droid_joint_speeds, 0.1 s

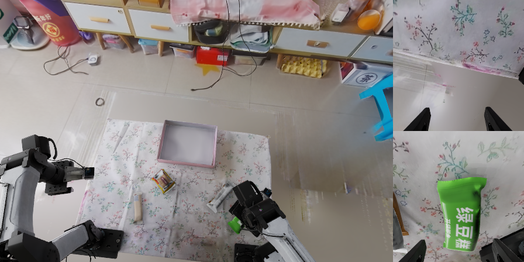R joints 31 63 38 -65 0 68, 126 -234 65, 0 0 -100, -61 -79 0, 76. L joints 29 76 59 -74 0 105, 180 410 124, -1 0 -100, -97 -24 0, 62. Camera 70 -48 920, 41 3 -91, 10 -99 2

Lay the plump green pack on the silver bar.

[0.00, 0.00, -0.08, 0.09, 0.00, 0.00, 0.20, 0.00, 0.00, 0.00, 0.00, 0.00, 0.00, 0.33]
